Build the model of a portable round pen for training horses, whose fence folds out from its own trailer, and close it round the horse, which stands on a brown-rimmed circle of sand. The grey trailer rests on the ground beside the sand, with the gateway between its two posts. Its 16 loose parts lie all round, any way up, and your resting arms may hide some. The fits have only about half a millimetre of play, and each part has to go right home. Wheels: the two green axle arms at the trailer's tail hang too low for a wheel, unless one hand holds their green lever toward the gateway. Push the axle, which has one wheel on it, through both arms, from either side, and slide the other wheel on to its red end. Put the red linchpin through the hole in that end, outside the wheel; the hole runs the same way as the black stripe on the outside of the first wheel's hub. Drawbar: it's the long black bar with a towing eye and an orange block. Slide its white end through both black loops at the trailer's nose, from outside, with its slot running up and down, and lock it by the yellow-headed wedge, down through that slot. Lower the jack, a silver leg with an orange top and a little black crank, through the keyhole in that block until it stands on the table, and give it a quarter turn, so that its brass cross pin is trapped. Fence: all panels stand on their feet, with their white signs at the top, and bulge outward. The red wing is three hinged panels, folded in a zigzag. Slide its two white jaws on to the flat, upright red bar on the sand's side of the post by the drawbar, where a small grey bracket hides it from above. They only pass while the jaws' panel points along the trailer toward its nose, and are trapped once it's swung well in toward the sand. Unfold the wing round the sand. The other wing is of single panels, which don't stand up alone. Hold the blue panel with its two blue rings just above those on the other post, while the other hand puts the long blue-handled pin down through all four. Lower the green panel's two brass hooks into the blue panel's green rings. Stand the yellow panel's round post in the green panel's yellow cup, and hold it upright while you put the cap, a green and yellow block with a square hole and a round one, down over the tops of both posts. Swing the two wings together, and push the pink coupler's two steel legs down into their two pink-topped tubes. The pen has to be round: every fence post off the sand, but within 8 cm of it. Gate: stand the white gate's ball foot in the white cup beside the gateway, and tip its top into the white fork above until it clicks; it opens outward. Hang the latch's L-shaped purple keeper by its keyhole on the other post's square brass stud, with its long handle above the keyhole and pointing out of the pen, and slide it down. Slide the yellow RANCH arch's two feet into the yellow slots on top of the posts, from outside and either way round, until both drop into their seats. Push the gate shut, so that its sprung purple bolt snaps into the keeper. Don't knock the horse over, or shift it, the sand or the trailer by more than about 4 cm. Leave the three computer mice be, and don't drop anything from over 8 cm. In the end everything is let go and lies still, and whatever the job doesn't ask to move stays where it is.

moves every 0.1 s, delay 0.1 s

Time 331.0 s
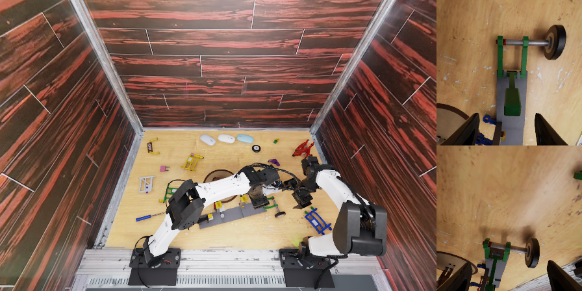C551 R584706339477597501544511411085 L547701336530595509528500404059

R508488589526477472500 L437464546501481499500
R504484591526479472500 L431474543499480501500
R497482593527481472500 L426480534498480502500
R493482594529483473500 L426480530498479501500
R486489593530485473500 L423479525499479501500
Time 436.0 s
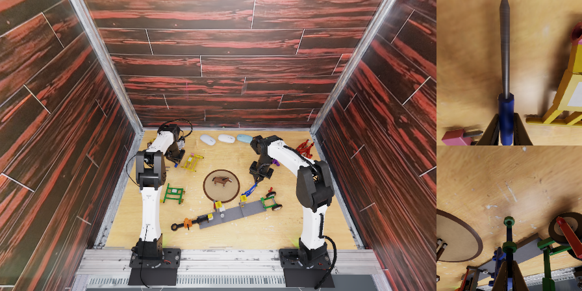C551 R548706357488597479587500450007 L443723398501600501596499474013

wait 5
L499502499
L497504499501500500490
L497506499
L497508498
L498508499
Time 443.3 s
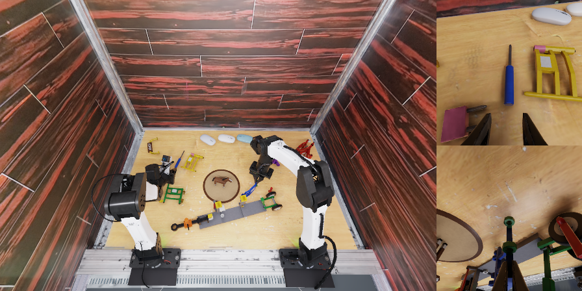C551 R548706357488597479587500450007 L439718385522552583597500475032

L503502504
L507502509498501501500
L508502513
L507500518
L506504516
L504507513
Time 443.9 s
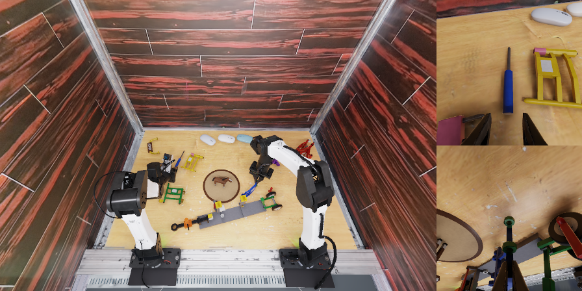C551 R548706357488597479587500450007 L440719388523552582596500474032

L503507511
L503504511
L503501511
L504500511
L504500512
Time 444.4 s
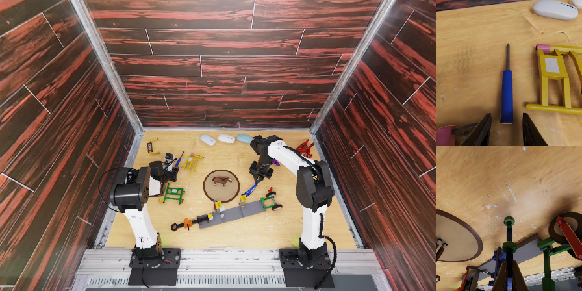C551 R548706357488597479587500450007 L441723391523554581596500473032

L504499510
L503498508
L502496507
L501495507
L501495507
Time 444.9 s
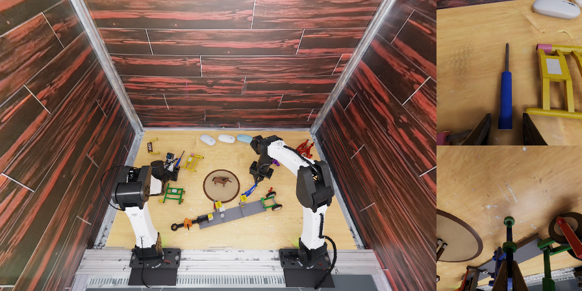C551 R548706357488597479587500450007 L441724392523555581596500473032

L502495507
L501496505
L501498503
hold
hold
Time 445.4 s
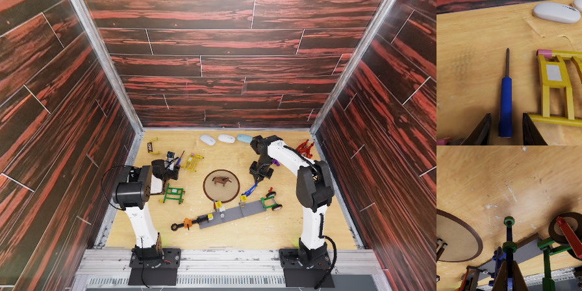C551 R548706357488597479587500450007 L442723393521554582597500474032

L500500500500501500482
L500501499500501500482
L500501499500501500475
L500501499500501500485
L500501499500501500488
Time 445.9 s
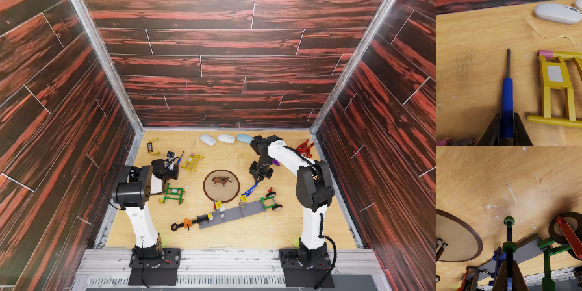C551 R548706357488597479587500450007 L442723393521554582597501475013

L500501499500501500488
L501500499500501500488
hold
hold
hold
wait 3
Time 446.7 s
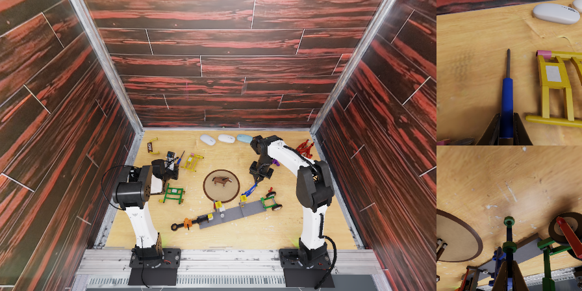C551 R548706357488597479587500450007 L442723393522553582596500474013

hold
L501498495496499499490
L502495491492499498490
L508483491488498493490
L513472492484496488490
L532468499479494479490
L547469504475492472490
L563478501469490469490
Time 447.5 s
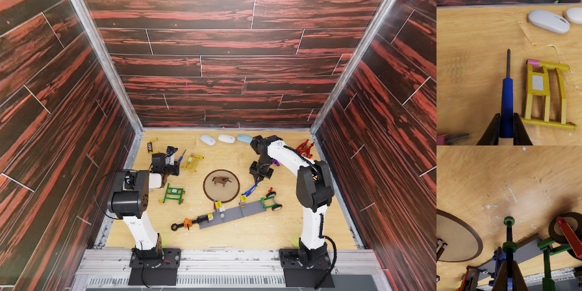C551 R548706357488597479587500450007 L447714394527561575596487477013

L570486494463488467490
L571489485458485470490
L570491480455484472490
L566493470453482477490
L564492463452482481490
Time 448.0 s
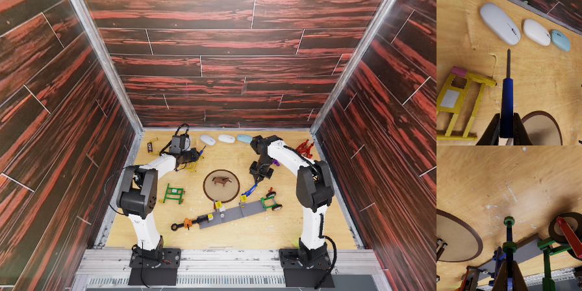C551 R548706357488597479587500450007 L477702397545571554585448497013

L560489455451481485490
L557486451451480488490
L551484445452479493490
L547483440452479497490
L541482434452478501490
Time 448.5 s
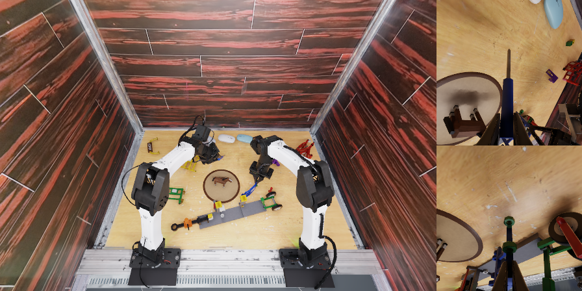C551 R548706357488597479587500450007 L504693385554581524571441538013

L537480431452478504490
L529479426453478508490
L525478424455478511490
L519479423458479514490
L516478425461480515490
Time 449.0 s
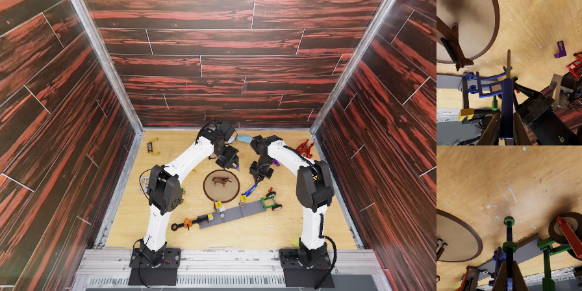C551 R548706357488597479587500450007 L524681363552586496561467572013

L511486437468483514490
L506494448475486512490
L498506465482491511490
L494512477488495509490
L492511486492496507490
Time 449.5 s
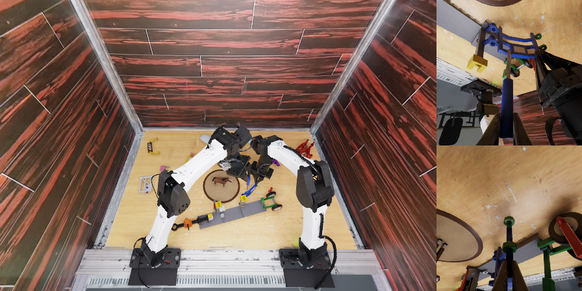C551 R548706357488597479587500450007 L532675346547586480553491584013

L491510489493497506490
L492505490494498505490
L493502490495498504490
L493502490495498504490
L493502490495498504490
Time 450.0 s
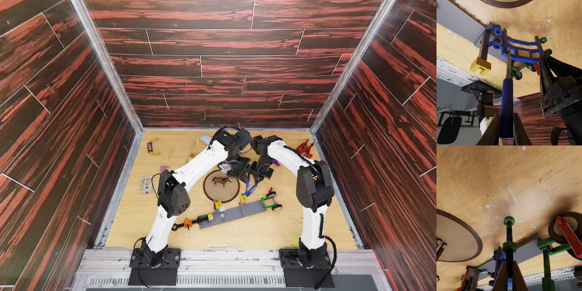C551 R549706357488597479587500450007 L532678345545587479552494585013

L493501490495499504490
L493500490496499504490
L493500490496499504490
L493500491496500504490
L494500492497500503490
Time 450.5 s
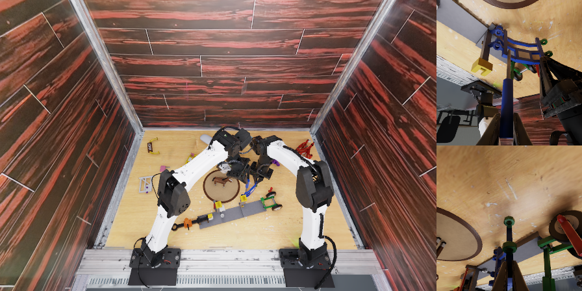C551 R548706356488597478587499451007 L532678345544587478551496586013

R500500502 L495500492497500503490
R500500502 L495500492497500503490
R500500502 L497499493
R500500503 L501498498
R500500503 L501498498
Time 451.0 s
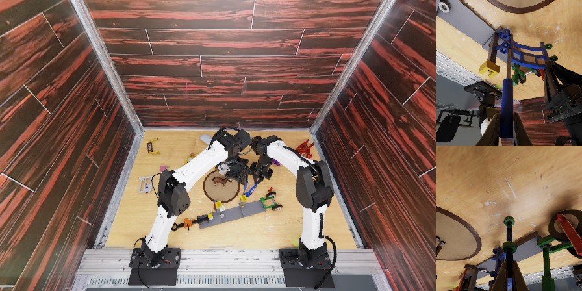C551 R548706356488597478587499451007 L530678343542588476550499586013

R500500502 L501498498
L501498498
L501498498
L501498498
L501498499
R500500502 L501498499
R500500502 L500498499
R499500502 L500498499
hold
R500502502 L500498499
R500504502500500501494
R500505502500499501494
R500506501499498502494
R500506501
R500506501
R500506501
R501506501
R501506501
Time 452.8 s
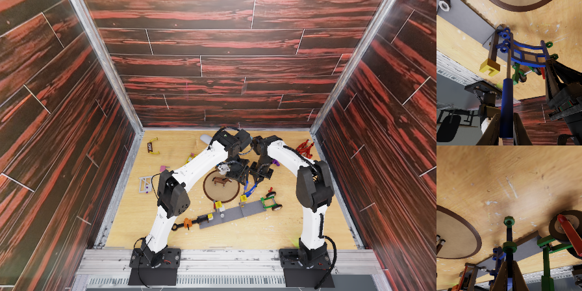C551 R548706356487596477588500452007 L530678343542588476550499586013

R500505501
R500503500 L501501503
R501500492497499498494 L504501513506500498490
R501499489496499498494 L504501512506500498490
R501499489496499498494 L504501512505500498490
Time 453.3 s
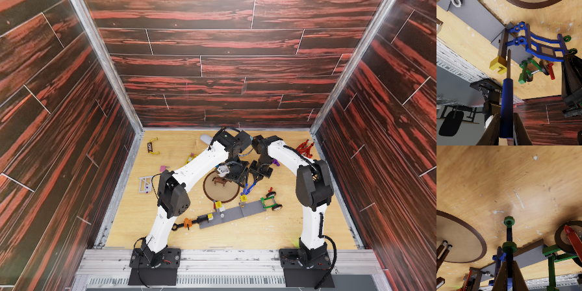C551 R548707359485597481587504451007 L529678340540587472551504586013

R502499490496499498494 L504501511505500498490
R502499492497499498494 L504501511505500498490
R501499494 L504501511505500498490
R500500497 L502501509504500499490
L501501506503500500490
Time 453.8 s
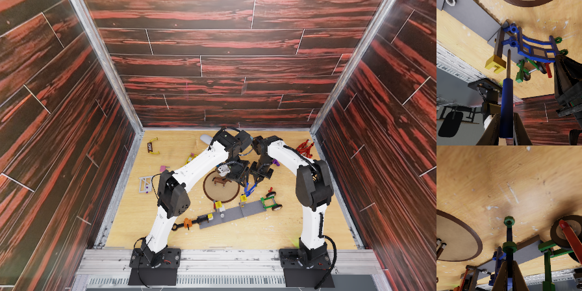C551 R548707357486596477587501451007 L530678341542587473551502586013

L500502504
L500502502
L499502501
L499502501
L499502500
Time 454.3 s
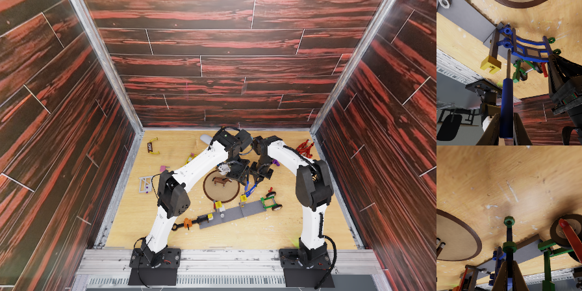C551 R548707357487596477587501452007 L531677342542587476551499586013

L500502499
L500502499
L500502499
L500502500
L500502500
L500503499
L499503499
L499503499
L499503499
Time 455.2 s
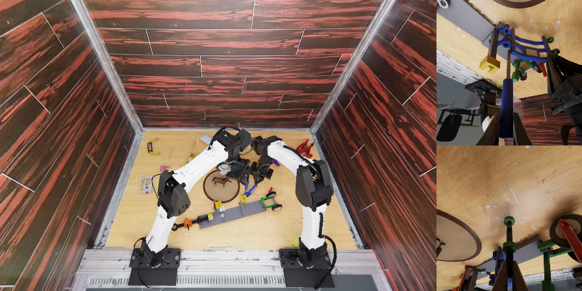C551 R548707357487596477587500452007 L531677342542587476551499586013

L499502499
hold
hold
L499500498500500502490
L499499498501500504490
L499499498501499506490
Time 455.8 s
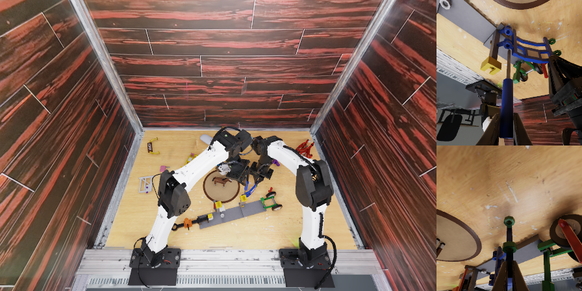C551 R548707357487596477587500452007 L530678342541588475551500586013

L499497499502499506490
L499498497502499505490
L498500497501499504490
L498501498
L499502499
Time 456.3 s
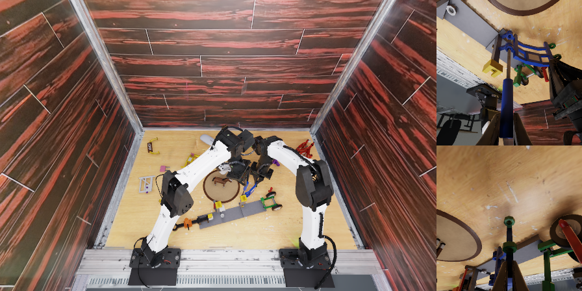C551 R548707357487597477587501452007 L530678342536590477551501586013

L500502499
L500503499
L500503499
L501502499
hold
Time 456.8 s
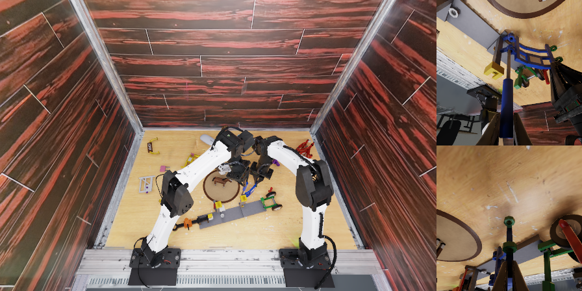C551 R548707357487597477587501452007 L529679342535591477551502586013

hold
hold
L501500501
L500499502
L499498503
L499498502
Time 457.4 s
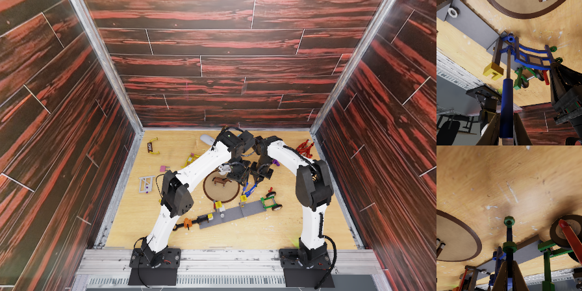C551 R548707357487597477588501452007 L530679342535591477550502586013

L499498502
L499498502
L499498502
L499498502
L500498502
L500498501
L500498501
L500498501
L500498501
hold
hold
hold
hold
L500501499500500500490
L500501498
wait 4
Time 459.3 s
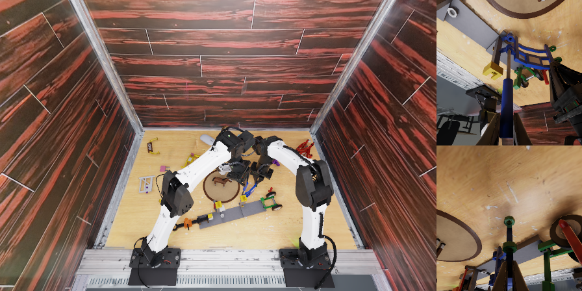C551 R548707357487597477588501452007 L530679342535591477550502586013

hold
L499498500
L499497500
L499496499
L499496499
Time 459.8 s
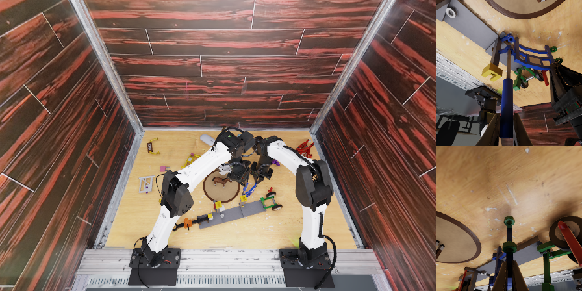C551 R549707357488597478588500452007 L530680342535591478550502586013

L499497499
L499497499
L499497499
L500497500
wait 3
L500500500
L500501500499500499490
L501501499
L502502498
L502503497
L502504498
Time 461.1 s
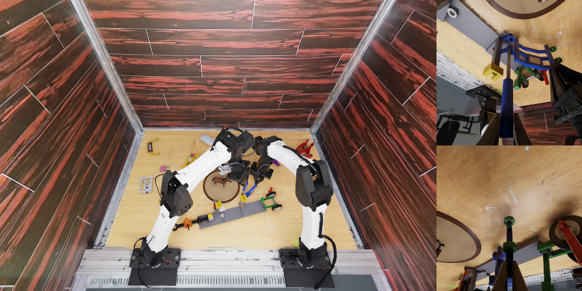C551 R549707357488597477588500452007 L530679342535591478550502586013

L502504499
L502504500
L502504500500500499490
L503504500
L503505501
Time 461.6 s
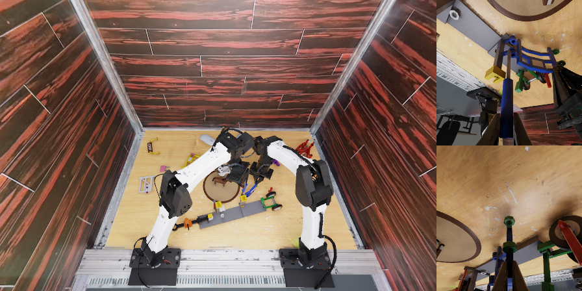C551 R549707357488597477588500452007 L529681341535591477550503586013

L502506501
L503507501
L503506501
L503506501
L503507502
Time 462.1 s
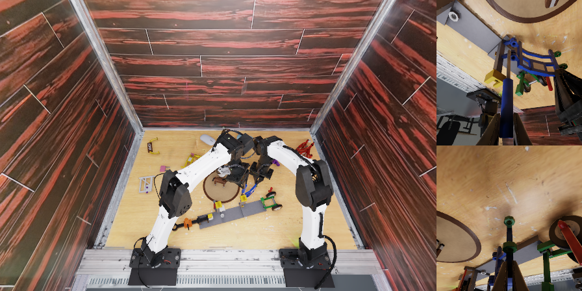C551 R549707357488597477588500452007 L529683341534591476550503586013

L503508502
L503509502
L503509502
L504509502
L504508502
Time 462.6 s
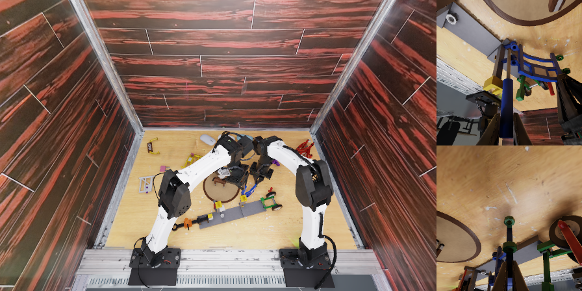C551 R549707357488597477588500452007 L529686341534591476550504586013

L504508502
L504508502
L504508502
L504507502
L504505502
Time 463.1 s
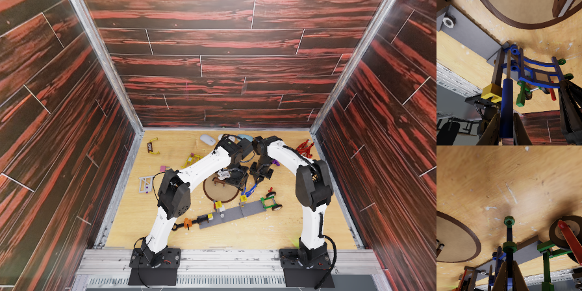C551 R549707357488597477588500452007 L529689341534591476550504586013

L504504502
L504504502
L504504502
L503505502
L503506502
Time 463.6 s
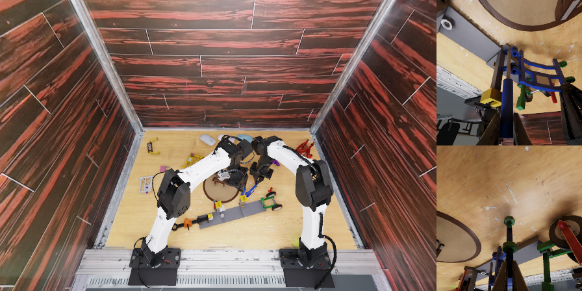C551 R549707357488597477588500452007 L529691341534591476550504586013

L503507502
L504506502
L504506502
L504505502
L504505502
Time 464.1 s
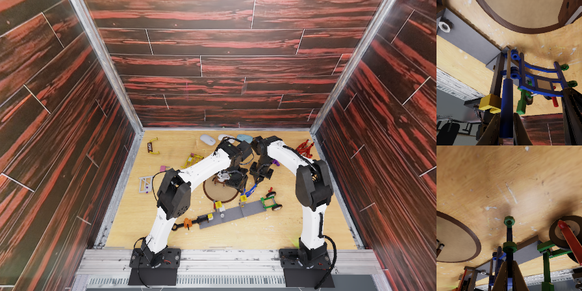C551 R549707357488597477588500452007 L528693341534591476550504586013

L504505502
L504505502
L504505502
L504504502
L504504502
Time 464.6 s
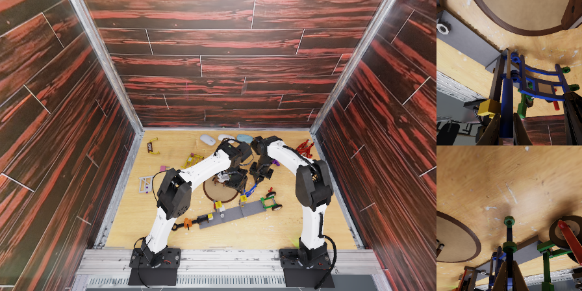C551 R549707357488597477588500452007 L528695341533591476550504586013

L504503502
L504502502
L504501502
L504501502
L504501502
